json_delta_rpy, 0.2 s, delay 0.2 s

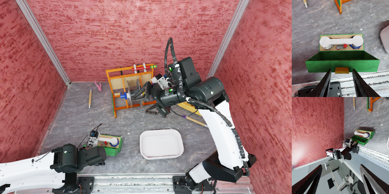R 181 -49 456, 9 85 -53, -3 -53 -85, 86. L 124 183 132, 53 -7 -85, -15 -99 -2, 49. Camera -131 -60 883, 63 -1 -77, -1 -100 0

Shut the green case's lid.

{"right": {"grip": 0.95}, "left": {"grip": 0.52}}
